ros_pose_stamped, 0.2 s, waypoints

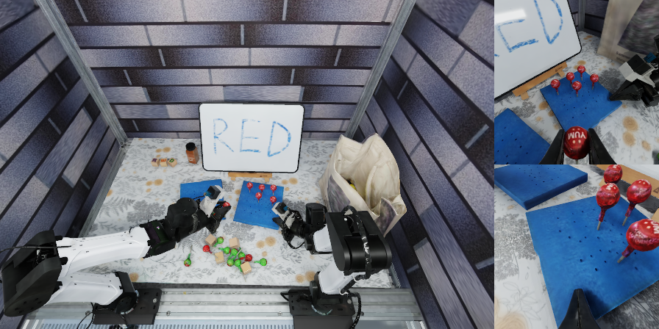R 275 -182 31, 53 68 -51, 80 -60 4, 0. L 253 0 177, 64 -67 -38, -72 -69 -1, 24. Camera -142 -76 873, 64 0 -77, 0 -100 0
right_pose: {position: {x: 0.2748, y: -0.1819, z: 0.0311}, orientation: {x: -0.772, y: -0.397, z: -0.451, w: 0.208}}
right_gripper: {position: 0.0000}
left_pose: {position: {x: 0.2535, y: 0.0000, z: 0.1775}, orientation: {x: 0.762, y: -0.330, z: 0.515, w: 0.214}}
left_gripper: {position: 0.0237}

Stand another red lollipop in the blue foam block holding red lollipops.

right_pose: {position: {x: 0.2661, y: -0.1838, z: 0.0196}, orientation: {x: -0.791, y: -0.385, z: -0.424, w: 0.214}}
left_pose: {position: {x: 0.2909, y: -0.0249, z: 0.1937}, orientation: {x: 0.717, y: -0.306, z: 0.577, w: 0.244}}
left_gripper: {position: 0.0000}
